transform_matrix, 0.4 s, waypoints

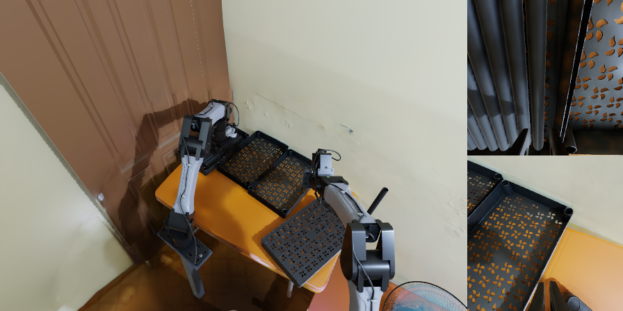R 480 55 119, 65 29 -70, 43 -90 2, 7. L 402 486 55, -6 0 -100, -2 -100 1, 22. Camera -221 -104 908, 54 44 -72, 63 -78 0
right matrix: 0.628 0.432 0.647 0.480 0.317 -0.902 0.295 0.055 0.711 0.020 -0.703 0.119; gripper: 0.007
left matrix: 0.998 -0.018 -0.056 0.402 -0.018 -1.000 -0.005 0.486 -0.056 0.006 -0.998 0.055; gripper: 0.022

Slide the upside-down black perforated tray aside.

right matrix: 0.583 0.463 0.668 0.535 0.316 -0.886 0.339 0.092 0.749 0.014 -0.663 0.077
left matrix: 0.997 -0.022 -0.073 0.396 -0.022 -1.000 -0.007 0.486 -0.073 0.009 -0.997 0.054
